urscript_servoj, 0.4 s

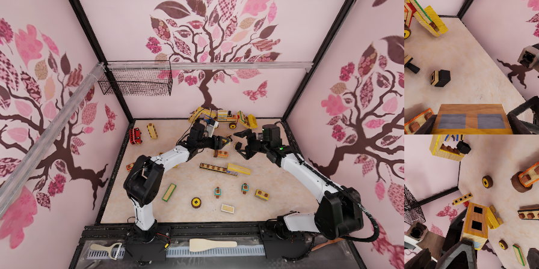R joints 14 78 57 -15 -30 83, 362 -128 225, 56 65 -51, -49 -23 -84, 90. L joints -32 106 72 11 31 -26, 397 -58 201, 37 -86 -35, -63 -51 59, 63. Camera -123 63 887, 63 -1 -77, -2 -100 0
servoj([0.2512, 1.3682, 1.0023, -0.2584, -0.5197, 1.4559]) # right
rq_move(7) # right
servoj([-0.5661, 1.8576, 1.2606, 0.1891, 0.5491, -0.4619]) # left
rq_move(81) # left

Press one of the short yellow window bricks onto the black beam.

servoj([0.3202, 1.2734, 0.8972, -0.4769, -0.3282, 1.3426]) # right
rq_move(3) # right
servoj([-0.5970, 1.8465, 1.3643, -0.1434, 0.4528, -0.4695]) # left
rq_move(119) # left
